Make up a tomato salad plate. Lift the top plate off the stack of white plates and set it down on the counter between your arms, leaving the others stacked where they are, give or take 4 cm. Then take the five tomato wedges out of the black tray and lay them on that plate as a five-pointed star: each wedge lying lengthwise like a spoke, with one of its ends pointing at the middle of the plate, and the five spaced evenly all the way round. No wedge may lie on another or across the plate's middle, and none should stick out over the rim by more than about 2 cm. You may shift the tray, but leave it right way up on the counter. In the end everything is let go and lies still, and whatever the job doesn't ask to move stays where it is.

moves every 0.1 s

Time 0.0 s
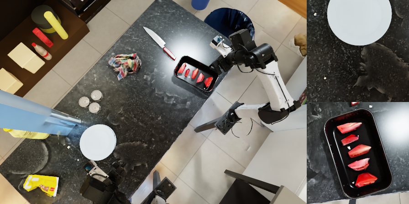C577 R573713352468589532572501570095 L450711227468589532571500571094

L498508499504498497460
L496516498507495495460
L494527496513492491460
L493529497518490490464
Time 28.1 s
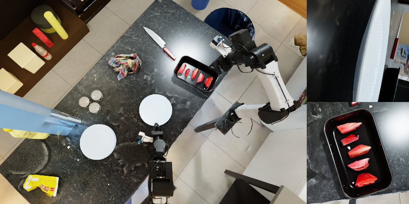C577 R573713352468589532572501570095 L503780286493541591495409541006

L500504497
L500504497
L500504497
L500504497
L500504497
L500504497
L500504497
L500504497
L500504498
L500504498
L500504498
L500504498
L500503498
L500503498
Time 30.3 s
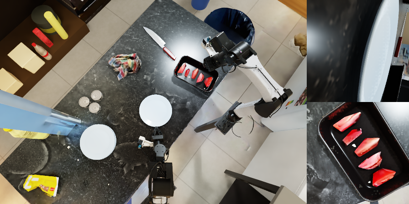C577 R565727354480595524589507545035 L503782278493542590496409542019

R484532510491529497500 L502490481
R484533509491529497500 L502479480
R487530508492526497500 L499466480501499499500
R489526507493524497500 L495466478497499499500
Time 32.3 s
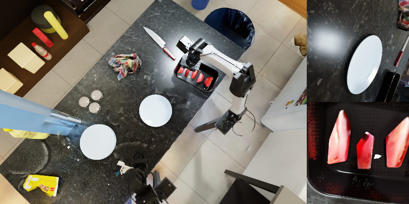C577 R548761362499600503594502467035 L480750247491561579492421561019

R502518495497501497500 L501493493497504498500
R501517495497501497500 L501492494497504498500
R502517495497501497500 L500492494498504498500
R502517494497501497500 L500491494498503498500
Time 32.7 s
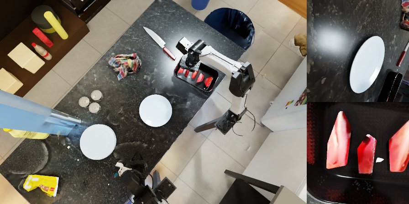C577 R548764363499600502594502466035 L478749245492563577492423563019

R503514494497501497500 L502493496499503498500
R502511494497500497500 L504494498499503498500
R502508494497500497500 L505495499499503498500
R503508494497500497500 L504495499500502498500
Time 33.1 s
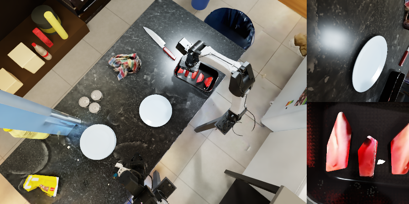C577 R548765363499600503594502465035 L478749244493565576492424564019

R503508493496500497500 L503494500
R504508493496500497500 L503493500
R504507493497500497500 L502494500
R504504494497500497500 L501496500
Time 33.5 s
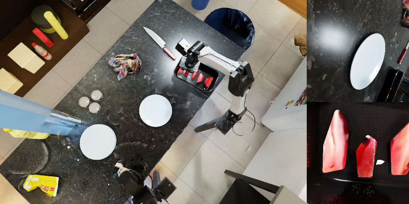C577 R548767362500600501594500465035 L479748244494564577492423564019

R503501496
R502500498
hold
R500498501
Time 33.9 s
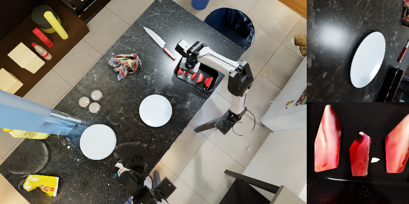C577 R549768360502600498594497465035 L479748244495564576492423564019

R499497502
R499498502
R499498502
R498498502
R499498502
R499498502
hold
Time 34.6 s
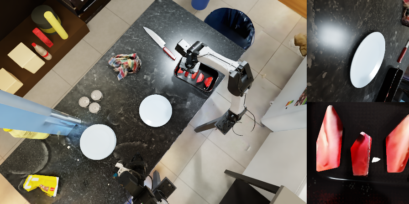C577 R548767361502600499594498466035 L479747244495564576492423564019

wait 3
R504511506501497500500
R507522511501495500500
R507523510501495500500
R508528509500495499500
R506528508501495500500
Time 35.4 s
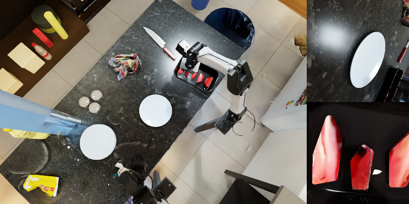C577 R550773363501600499595498469035 L479747244495564576492423564019

R504527507501496500500
R504524506501497500500
R503521505
R503519504
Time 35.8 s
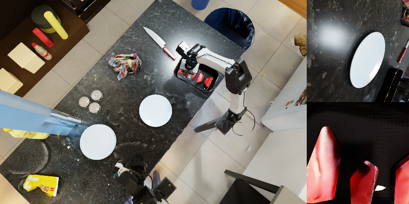C577 R550778364501600500596499471035 L479747244495564577492423564019

R503518502
R503517502
R504517502
R504516501
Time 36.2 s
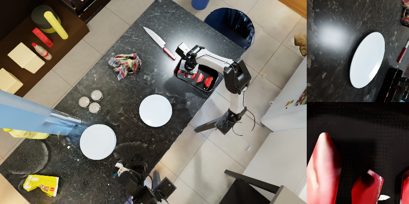C577 R550781364500600500596500471035 L479747244495564577492423564019

R504515501
R505512501
R505509501
R505508500
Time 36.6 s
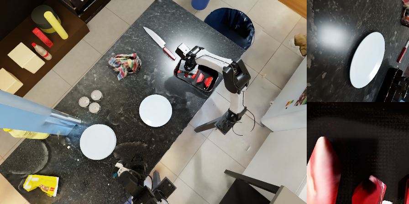C577 R549783364500600500596500471035 L479747244495564577492423564019

R505508500
R505508500
R504506500
R503504500
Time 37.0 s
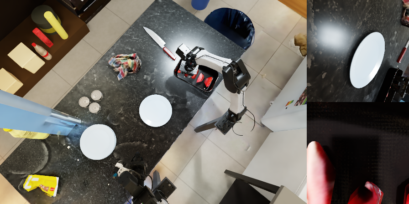C577 R550784364501600500596499472035 L479747244495564577492423564019

R502502500
hold
hold
hold
R501500500500500499495
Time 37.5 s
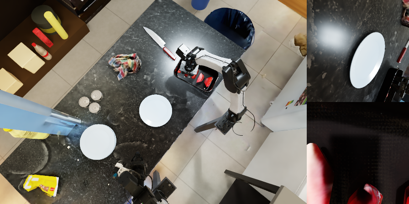C577 R551785364501600500596499472034 L479747244495564577492423564019

R501499500500500500495
R501500500500500500493
R500500500500500500493
R500499500500500500493
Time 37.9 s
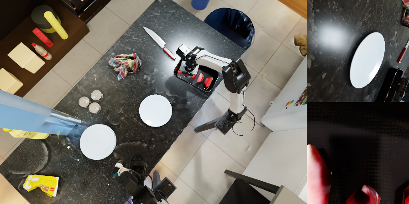C577 R551785364501600500596499472024 L479747244495564577492423564019

R499499500500500500493
R499499500500500500493
R500499500500500500493
R500499500500500500493
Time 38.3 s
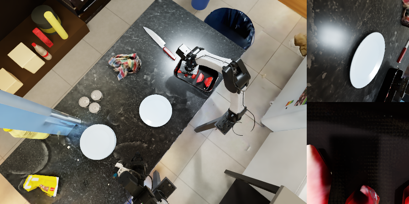C577 R551785364501600500596499472018 L479747244495564577492423564019

R499499500500500500495
R499499500500500500495
R500499500500500500506
hold
R500489500
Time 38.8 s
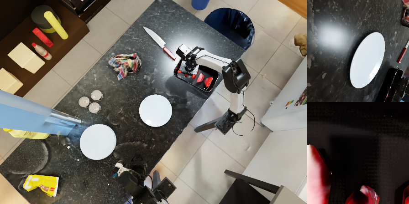C577 R551785364501600500596499472018 L479747244495564577492423564019

R500479500
R496459497500498500500
R491441495501495501500
R482446485501489501500
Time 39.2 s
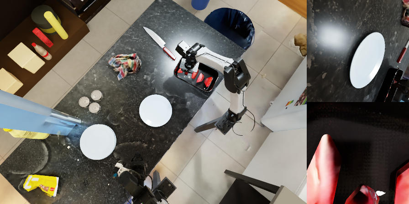C577 R549776365502600499596498473018 L479747244495564577492423564019

R475457474501483501500
R477474470500483500500
R475485469499481500500
R472488473500481501500
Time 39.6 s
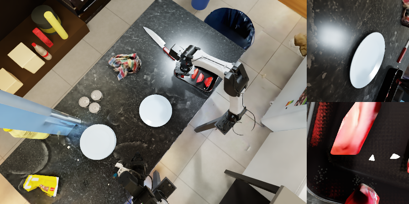C577 R541770356503600499600497491018 L479747244495564577492423564019

R474489479501484502500
R470493477501482502500
R469498474500481500500
R473500478499483500500
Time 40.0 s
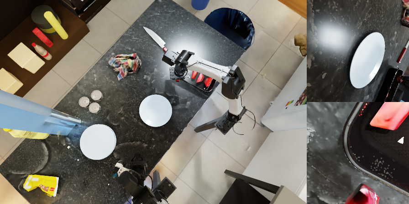C577 R532768349501600501600499509018 L479747244495564577492423564019

R471500476499482500500
R471500474499481500500
R474498478500483500500
R471499474500481500500
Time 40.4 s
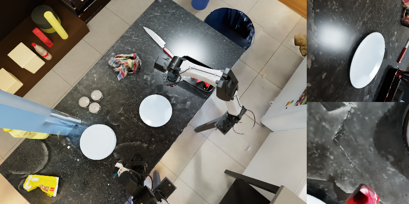C577 R524768343501600501597498525018 L479747244495564577492423564019

R470499473500480500500
R474499478500483500500
R473500476499482500500
R472500474499480500500
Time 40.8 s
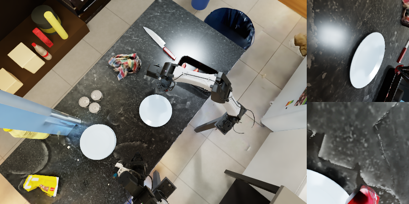C577 R514768335501600501590499544018 L479747244495564577492423564019

R475500477499483500500
R473500473499481500500
R472500471499480499500
R475499476499482499500
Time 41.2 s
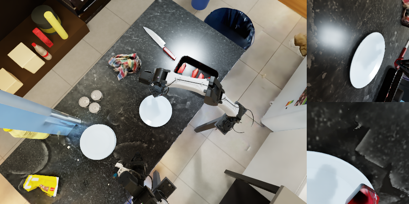C577 R506769329500600501581499558018 L479747244495564577492423564019

R475503473500481500500
R477505472500480500500
R479505475500483501500
R482513480499486500500
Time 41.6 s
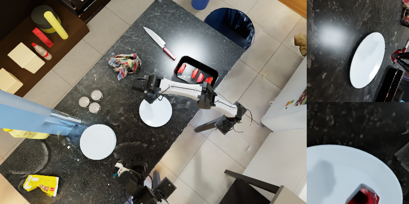C577 R496770320498600502568500574018 L479747244495564577492423564019

R490519486499490498500
R492521491499493498500
R493520492499494498500
R491515492499495500500
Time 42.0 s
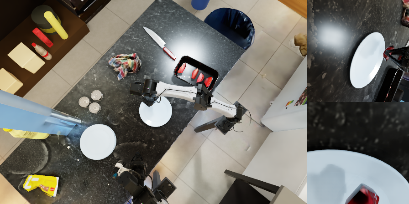C577 R495777318502600501563498578018 L479747244495564577492423564019

R491508493500496501500
R493506494500497502500
R493506495500498502500
R494508496
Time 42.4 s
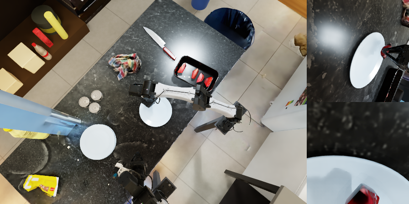C577 R494779317502600501561498579018 L479747244495564577492423564019

R496511496
R497513495
R497511495
R494505496500498503500
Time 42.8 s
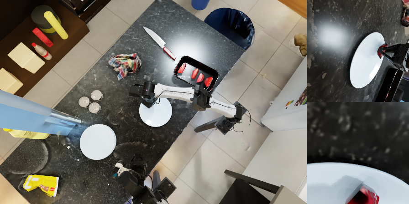C577 R494782317503600501561497579018 L479747244495564577492423564019

R494502496500498503500
R495501495
R496501495
R496501495
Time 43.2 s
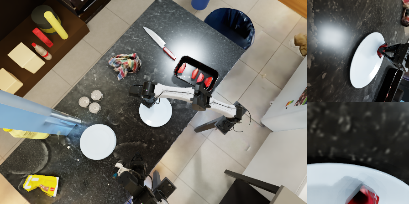C577 R494782317503600501561497579018 L479747244495564577492423564019

R496501495
R496501496
R496501495
R496501495
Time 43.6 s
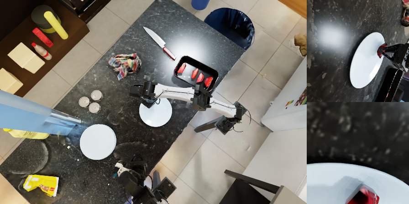C577 R494782317503600502561497579018 L479747244495564577492423564019

R496501496499499502515
R496501496499499502515
R496500496498500502510
R497497497
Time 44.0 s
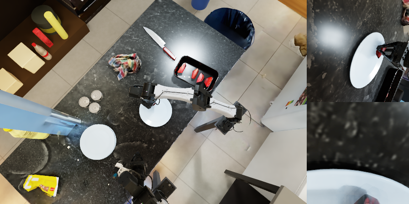C577 R493784317501600502560497580032 L479747244495564577492423564019

R499496498
R500496499
R500487499
R500477500
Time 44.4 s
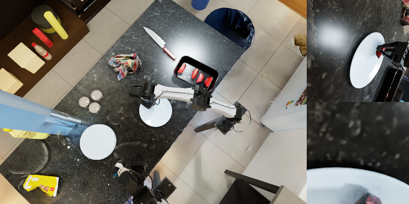C577 R493782317500600501560499580032 L479747244495564577492423564019

R504459503501503502500
R511449506501506504500
R527461514500513499500
R536466523499520497500
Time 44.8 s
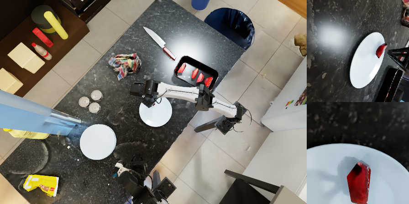C577 R495772317498600501563500578032 L479747244495564577492423564019

R528477521500518497500
R531489526500521497500
R534496526500522498500
R527495519500518499500
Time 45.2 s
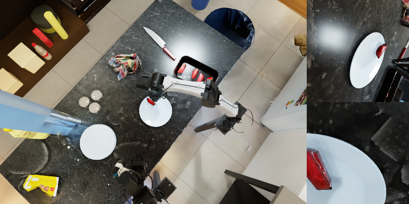C577 R506770323505600500576496564032 L479747244495564577492423564019

R522489523502520503500
R521488527502522505500
R520491521502518503500
R522491525502520503500
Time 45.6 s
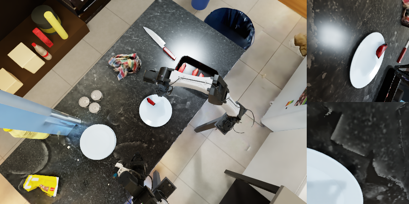C577 R514769330504600499587497550032 L479747244495564577492423564019

R524492527502522504500
R521494521502518502500
R523492524502520503500
R525492527502522503500
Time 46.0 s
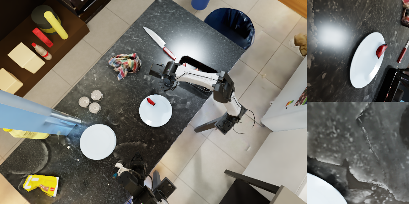C577 R521769336503600499594497534032 L479747244495564577492423564019

R523493520502518502500
R525492524502520502500
R527493526502522502500
R523494520502518501500
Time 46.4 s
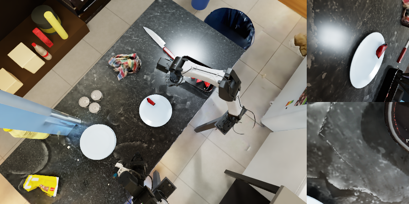C577 R529769342503600498599497516032 L479747244495564577492423564019

R526494522502520501500
R528494525502522502500
R524495519502518501500
R527494523502520501500
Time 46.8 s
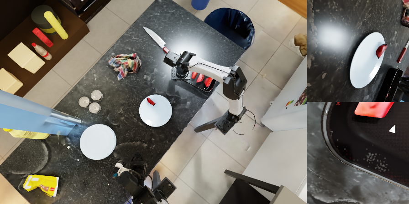C577 R537769349503600498600497497032 L479747244495564577492423564019

R529494525502521501500
R524495519502517501500
R528494521502519501500
R528494522502520501500
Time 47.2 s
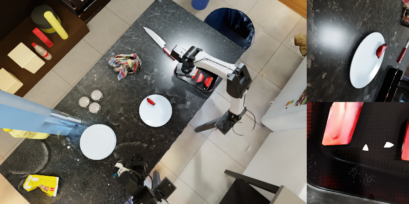C577 R544769355502600498598498480032 L479747244495564577492423564019

R524495518502517500500
R524495518502517500500
R522496516502516500500
R523496515502515500500
